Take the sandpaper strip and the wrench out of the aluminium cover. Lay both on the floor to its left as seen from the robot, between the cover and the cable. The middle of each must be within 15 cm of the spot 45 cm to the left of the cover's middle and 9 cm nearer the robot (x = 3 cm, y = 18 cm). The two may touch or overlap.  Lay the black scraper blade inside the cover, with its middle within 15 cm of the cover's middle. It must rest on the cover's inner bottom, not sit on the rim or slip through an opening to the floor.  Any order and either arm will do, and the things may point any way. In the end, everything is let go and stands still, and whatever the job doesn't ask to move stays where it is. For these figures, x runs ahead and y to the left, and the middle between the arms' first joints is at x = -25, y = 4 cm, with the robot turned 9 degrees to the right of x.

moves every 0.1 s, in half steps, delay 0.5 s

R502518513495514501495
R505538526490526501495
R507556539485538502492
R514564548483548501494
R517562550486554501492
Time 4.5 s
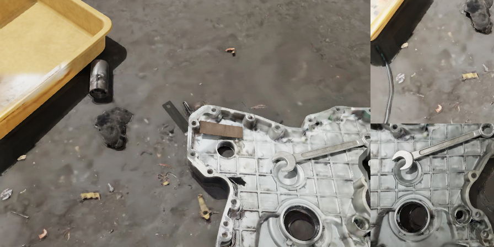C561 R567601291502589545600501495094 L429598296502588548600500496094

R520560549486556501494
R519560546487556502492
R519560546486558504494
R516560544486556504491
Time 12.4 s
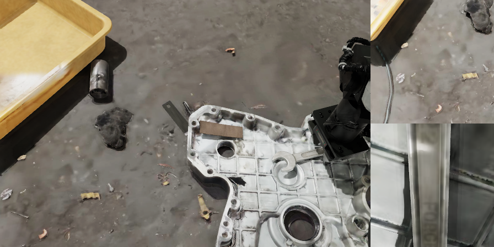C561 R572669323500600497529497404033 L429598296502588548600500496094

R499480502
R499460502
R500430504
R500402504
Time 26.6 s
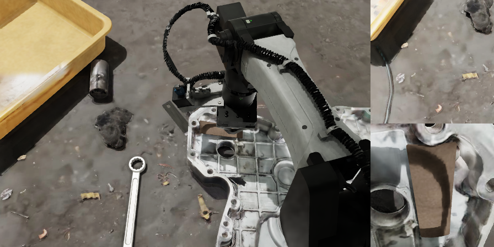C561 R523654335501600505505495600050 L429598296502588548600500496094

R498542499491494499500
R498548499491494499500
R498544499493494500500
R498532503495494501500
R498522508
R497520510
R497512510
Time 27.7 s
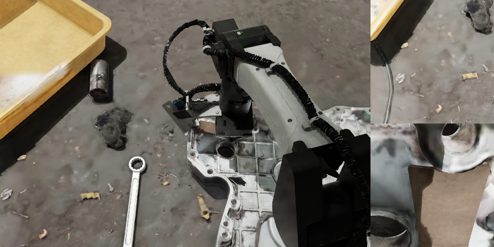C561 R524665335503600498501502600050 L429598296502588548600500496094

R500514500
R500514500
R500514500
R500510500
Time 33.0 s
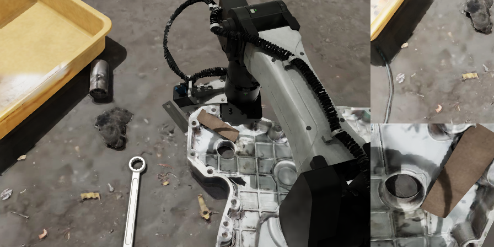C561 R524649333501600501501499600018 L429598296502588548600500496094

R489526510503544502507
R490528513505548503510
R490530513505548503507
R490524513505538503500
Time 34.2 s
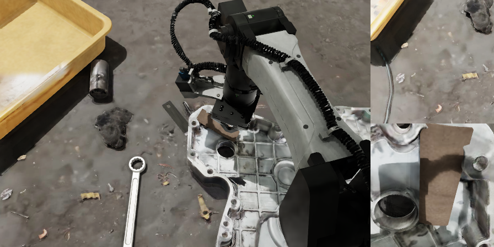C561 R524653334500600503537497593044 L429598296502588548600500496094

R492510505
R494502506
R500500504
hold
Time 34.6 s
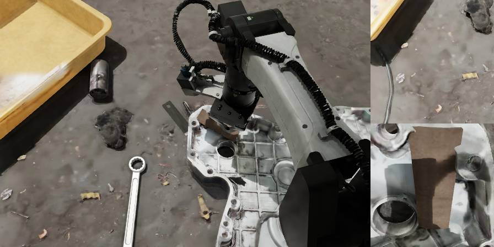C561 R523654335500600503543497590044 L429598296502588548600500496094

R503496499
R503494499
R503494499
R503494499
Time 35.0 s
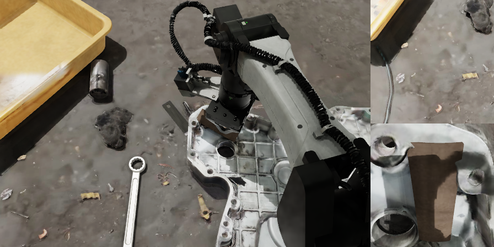C561 R522656335500600504544496590044 L429598296502588548600500496094

R503494499
R503494499
R503494499
R503494499
R502516501496498500500
R499536502492496498500
R499538502492496498500
R500546504490494497500
R500556504488494497500
R500562504489494498500
R500558507492496498500
R500550507494496499500
R501552505494496499500
R503556502492496498500
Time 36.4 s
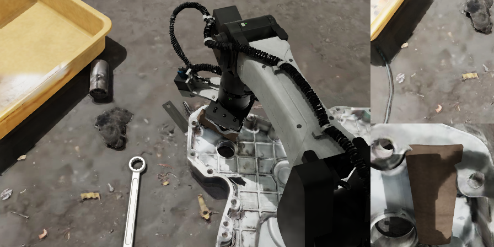C561 R522657335500600504545497589044 L429598296502588548600500496094

R504560500490496497500
R504558500490496497500
R503558499492496498500
R504560498490496497500
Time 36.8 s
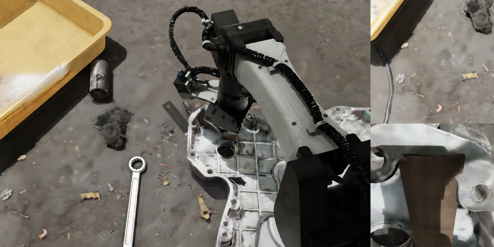C561 R522659336500600503544497590044 L429598296502588548600500496094

R504560498492496498500
R502554501492496498500
R503556499492496498500
R502550501492496498500
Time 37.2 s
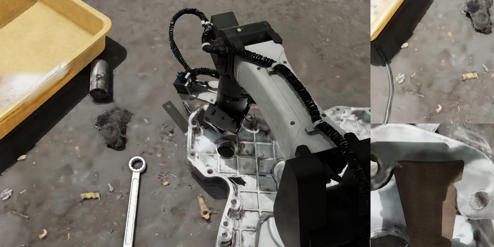C561 R522661336500600504544497590044 L429598296502588548600500496094

R503548499492496498500
R504548498492496498500
R504548498492496498500
R504546498490496497500
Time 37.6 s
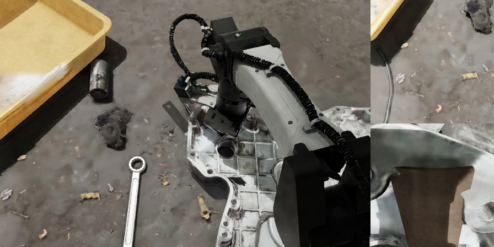C561 R522664336500600503544497590044 L429598296502588548600500496094

R504542498492496498500
R503536499492496498500
R502520501
R502514501
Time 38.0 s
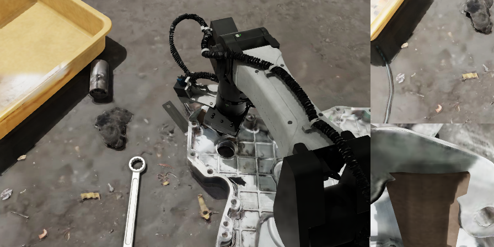C561 R522664336500600503544497590044 L429598296502588548600500496094

R502514501
R500512500
R500512500
R500512500
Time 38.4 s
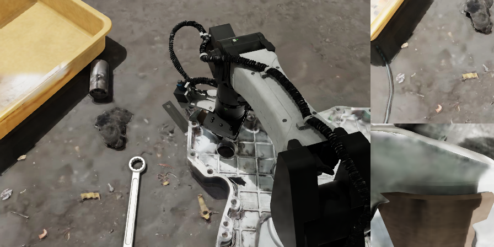C561 R522668336501600501543499590044 L429598296502588548600500496094

R500512500
R500512500
R500512500
R500512500
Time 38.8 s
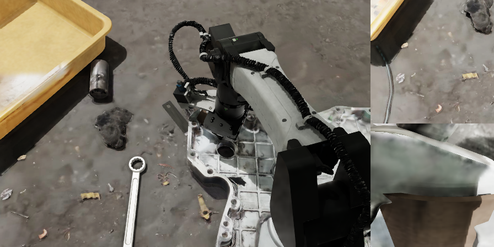C561 R522668336501600500542499591044 L429598296502588548600500496094

R500512500
R502512501
R502510504
R502510504497500501473
R501510503499500502473
R501510503500500500486
R501510503500500500489
R502510501500500500489
R502510501500500500489
R500496500
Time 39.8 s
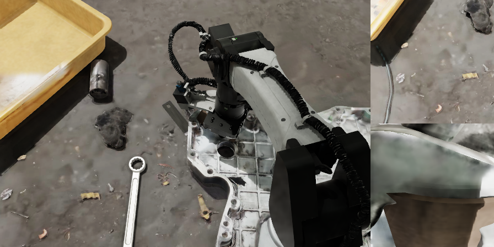C561 R522668336501600499542500591030 L429598296502588548600500496094

R502484501
R502472501
R501460503
R501440498
R501422494506502501490
R504398486511502502490
R506380478512502503490
R505382480512502503490
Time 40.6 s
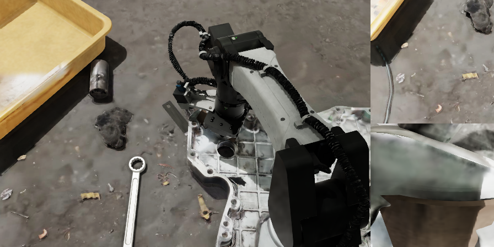C561 R522668336501600498541501591028 L429598296502588548600500496094

R505386480512502503490
R503400483511502504490
R502412485510502503490
R501416487510502503490
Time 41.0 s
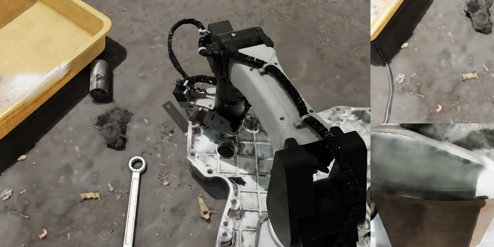C561 R522667336502600498541501591028 L429598296502588548600500496094

R503416488510502503490
R501420491511502502490
R500432496511502502490
R499456497508502502490
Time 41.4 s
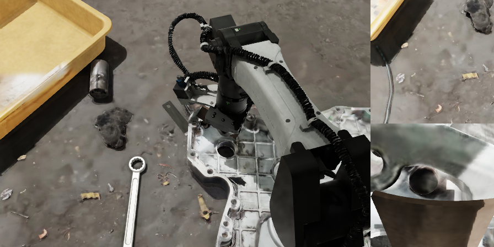C561 R522663335501600499541501591028 L429598296502588548600500496094

R501482498
hold
R500510500
R499510502
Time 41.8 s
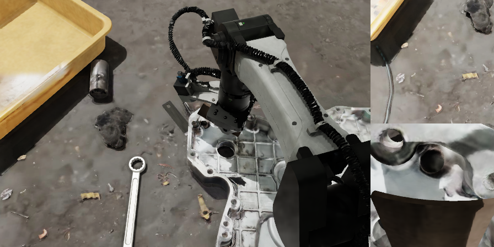C561 R522656334501600500541499591028 L429598296502588548600500496094

R499510502
R499510502
R501510503
R501510503
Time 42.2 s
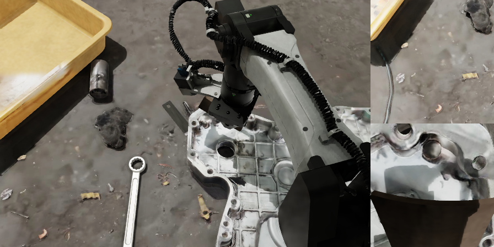C561 R523651334500600503541497591028 L429598296502588548600500496094

R499510502
R499510502
R499510502
R477508484
R451508464
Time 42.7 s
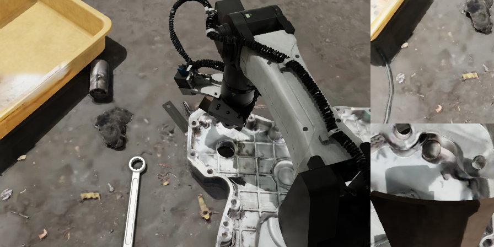C561 R523651334500600503542497591028 L429598296502588548600500496094

R453502465500502500490
R436480462
R433464465510502503490
R429462456510504503490
R443468466508504502490
R442476461505504503490
R442480461505506503490
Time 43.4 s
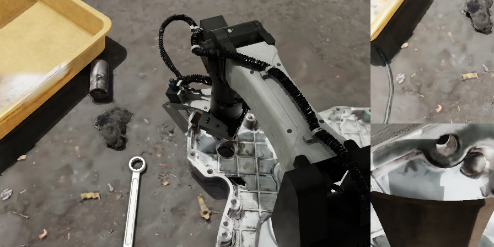C561 R518657328502600497542501591028 L429598296502588548600500496094

R435480452505506503490
R442476461507504504490
R440472460507502504490
R440472460507504504490
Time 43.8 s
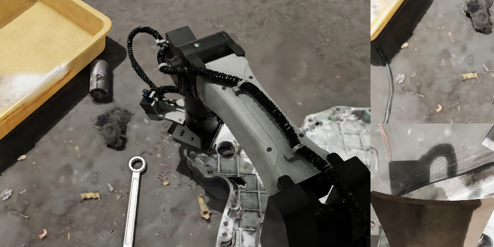C561 R507655321502600499542500591028 L429598296502588548600500496094

R435474452505506503490
R446476458505504503490
R444476457505504503490
R445476456505506503490
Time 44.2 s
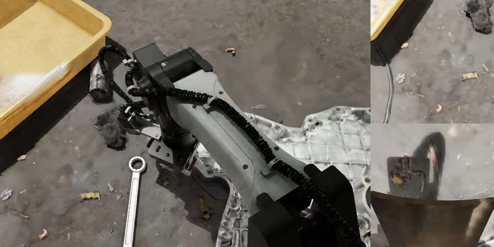C561 R498656314502600498542501591028 L429598296502588548600500496094

R435476450503506502490
R446476458
R443478459
R443484459
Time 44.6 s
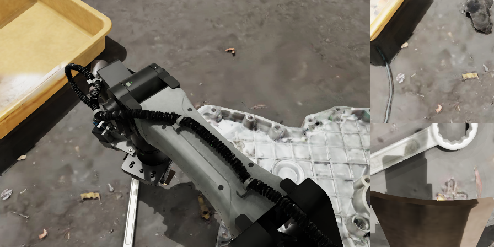C561 R487655306502600499542500591028 L429598296502588548600500496094

R436492451
R448498458
R453524458496504495490
R456546460494506494490
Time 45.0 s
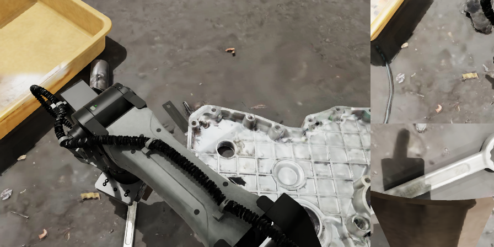C561 R478654300502600500543499590028 L429598296502588548600500496094

R450558459494506494490
R459544471
R470552484
R482554499
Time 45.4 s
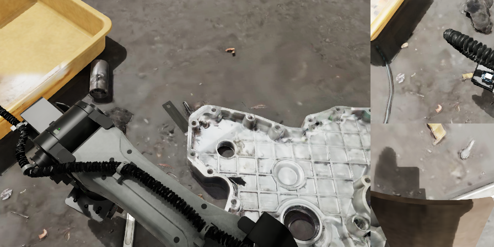C561 R468652293499600502543498590028 L429598296502588548600500496094

R490562501
R493562500
R491554504
R491540504
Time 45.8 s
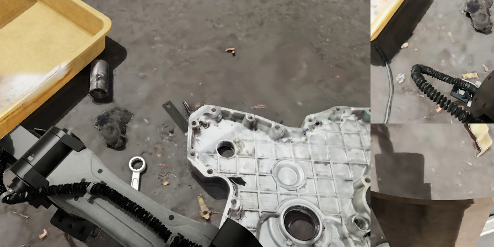C561 R463659287502600500545499589028 L429598296502588548600500496094

R494538503
R497538501
R498540499
R498542499
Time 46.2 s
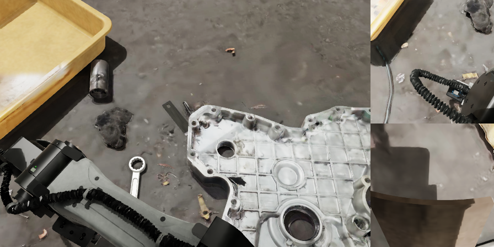C561 R462665287502600500546499589028 L429598296502588548600500496094

R498542499
R500540500
R501534498497500498516
R499528497498500499516
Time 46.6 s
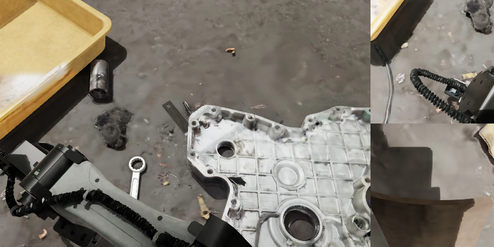C561 R462668287501600501546499589028 L429598296502588548600500496094

R499524497498498499511
R499522497
R498518499
R498516499
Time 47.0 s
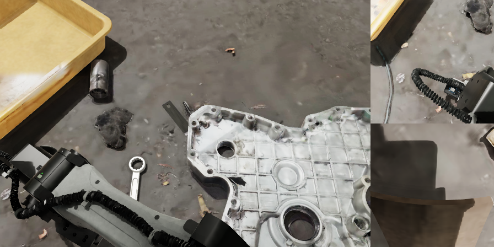C561 R462671287501600501546499589031 L429598296502588548600500496094

R501516498
R502514497
R502510497
hold
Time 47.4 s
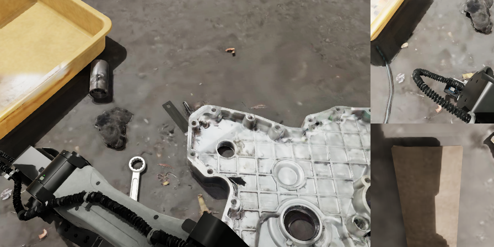C561 R461672287500600501546499589042 L429598296502588548600500496094

hold
hold
hold
R502466501498504499500
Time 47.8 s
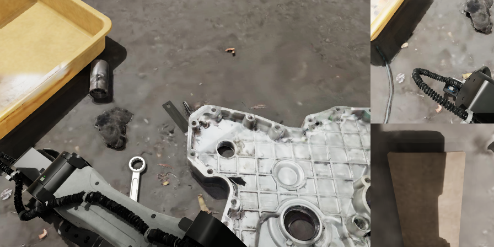C561 R462674287501600501546499589042 L429598296502588548600500496094

R501432503498510499500
R514400524502518501500
R524378546504528505500
R546404564503530506500
R559426577505532508500
R561446578507530509500
R552446577509526512500
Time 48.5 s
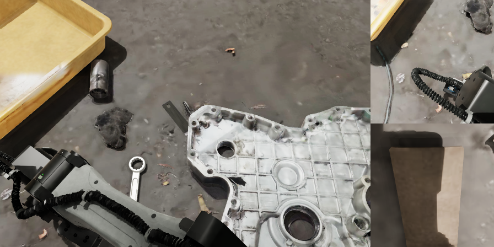C561 R461671287501600501546499589042 L429598296502588548600500496094

R542446578512522514500
R537444582515522518500
R518444564516514516500
R513444568518514517500
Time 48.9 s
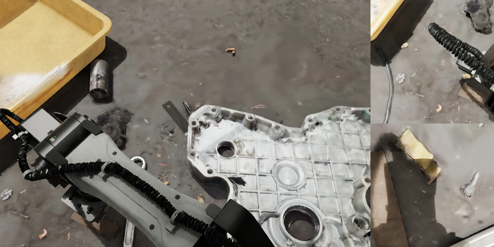C561 R468663300499600502559499581042 L429598296502588548600500496094

R514442575518514520500
R520444591520518521500
R516450575519514518500
R519456578518514517500
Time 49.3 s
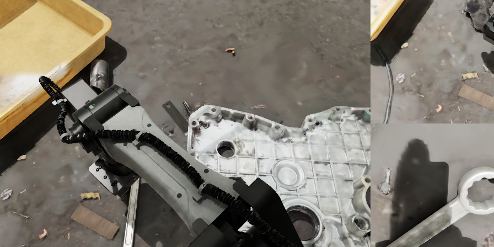C561 R477663310498600503568499573042 L429598296502588548600500496094

R517462577517514515500
R520462591519514516500
R515470574515512514500
R521478575513512513500
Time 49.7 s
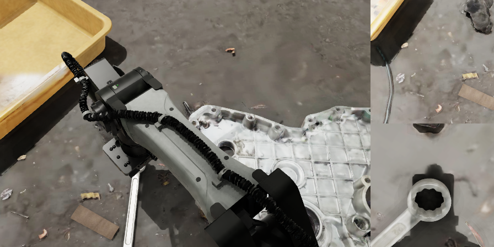C561 R480661318495600508573499568042 L429598296502588548600500496094

R520480572513512513500
R518476576515512514500
R518474571516512512500
R510472554514508511500
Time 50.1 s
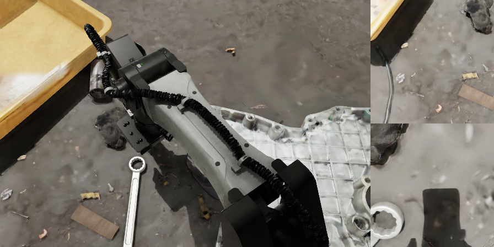C561 R485658328491599514578498562042 L429598296502588548600500496094

R504472549513506510500
R500472544513506510500
R502474543511506509500
R508478537509506508500
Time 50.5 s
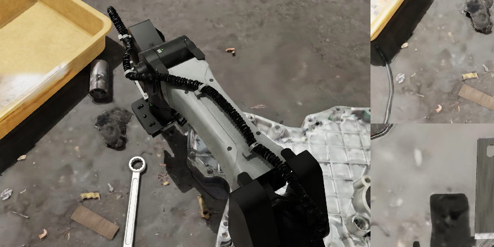C561 R490659337490598518583498556042 L429598296502588548600500496094

R508476537509506508500
R508478533509506508500
R506476534509506508500
R506476534509506508500
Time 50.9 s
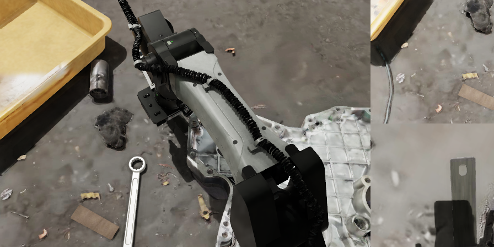C561 R491658343489597522584498554042 L429598296502588548600500496094

R503476530509504508500
R503476523508504507500
R500476519506504506500
R497476517506502506500
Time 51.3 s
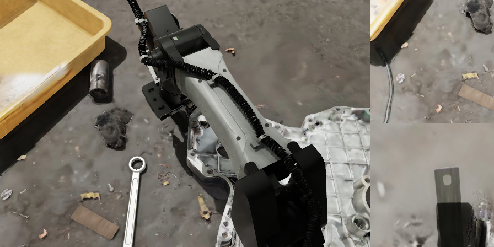C561 R493658346488597523585498552042 L429598296502588548600500496094

R498478515506502506500
R501480510504502505500
R502482508504502505500
R500482507
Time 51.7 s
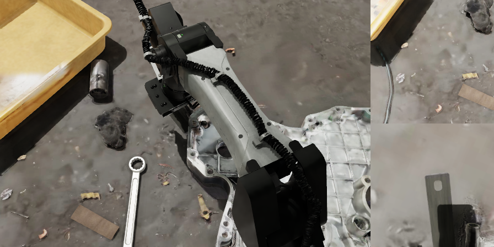C561 R494658348488596525586498551042 L429598296502588548600500496094

R500486504
R498486503
R496488502
R496490502
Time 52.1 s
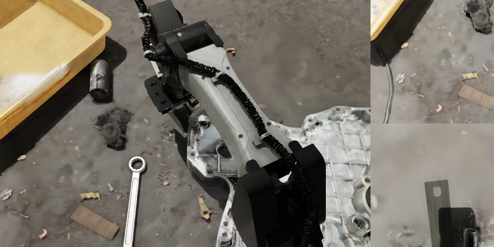C561 R494657349487596526586498551042 L429598296502588548600500496094

R498490503
R499490502
R499490502
R497492501
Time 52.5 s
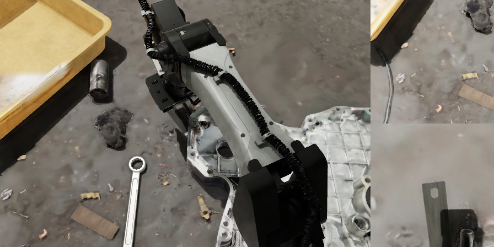C561 R494656349486596526586498550042 L429598296502588548600500496094

R499492502
R499492502
R499492502
R499492502
R499492502
R499492502
R499492502
R499492502
R499494502
R493516512
R488542521
R481566528
R480588530
R484598523494500499500
R487610513489500496500
R487604511489500496500
R488588509490500497500
R490580506493500496500
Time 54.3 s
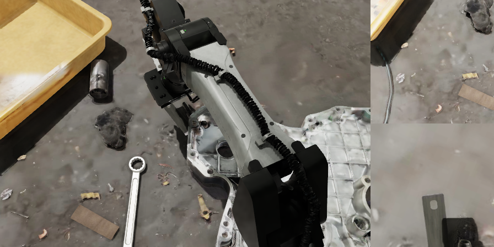C561 R492655354484593532587498550042 L429598296502588548600500496094

R492578502491500495500
R492582502491498495500
R495588501489498496500
R497588498487498495500
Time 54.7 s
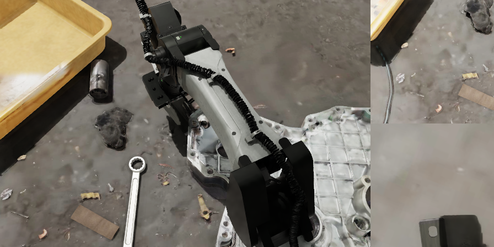C561 R491662356484594531587498549042 L429598296502588548600500496094

R496584495490498494500
R496582491490498494500
R498582487488498493500
R502586485488498493500
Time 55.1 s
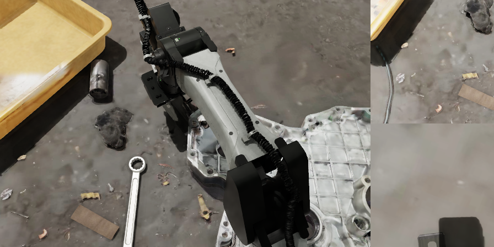C561 R490664358483593533587498549042 L429598296502588548600500496094

R502580485488498493500
R503578483485498494500
R501564487490498494500
R500562488490498494500
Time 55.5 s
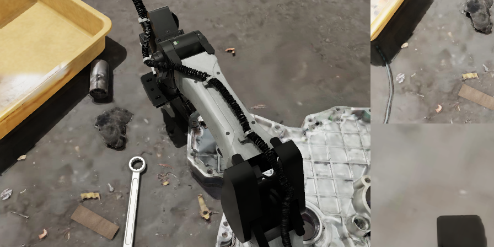C561 R489667359483593533587498549042 L429598296502588548600500496094

R500562488490498494500
R501562487490498494500
R503560488490500494500
R503552488490500494500
